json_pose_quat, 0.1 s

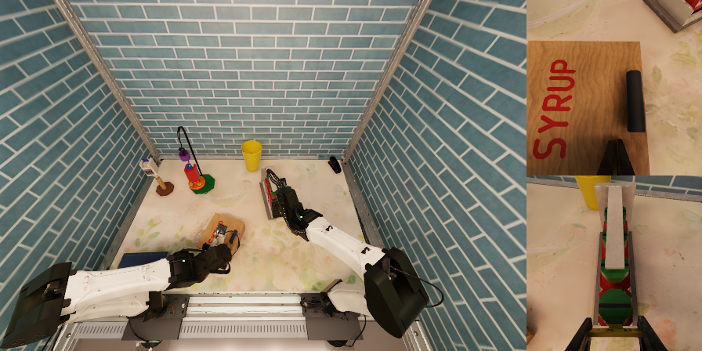R 351 -136 145, 75 17 -64, 20 -98 -2, 43. L 186 85 76, 65 -22 -73, -33 -95 0, 4. Camera -58 -60 801, 64 -1 -77, -1 -100 1
{"right": {"position": [0.351, -0.136, 0.145], "rotation": [0.051, -0.901, -0.087, -0.421], "gripper": 0.043}, "left": {"position": [0.186, 0.085, 0.076], "rotation": [0.061, 0.917, -0.154, 0.363], "gripper": 0.004}}

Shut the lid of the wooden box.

{"right": {"gripper": 0.041}, "left": {"position": [0.182, 0.094, 0.069], "rotation": [0.042, 0.921, -0.161, 0.352]}}
